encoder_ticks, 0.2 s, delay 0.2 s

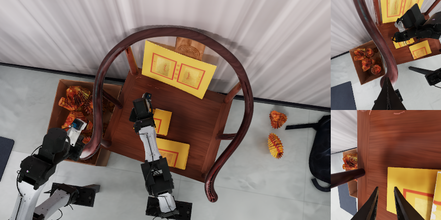R joints 24 117 78 -25 -8 33, 426 -19 42, 34 31 -89, -8 -93 -36, 34. L joints -16 69 91 -80 5 6, 247 146 320, 50 -22 -84, -40 -92 0, 0. Camera 175 -186 1374, 21 3 -98, 14 -99 0
2316,3375,2937,1759,1953,2428,34,1869,2833,3088,1143,2100,2117,0

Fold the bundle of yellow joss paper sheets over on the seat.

2328,3360,2888,1804,1960,2450,34,1869,2833,3088,1143,2100,2117,0
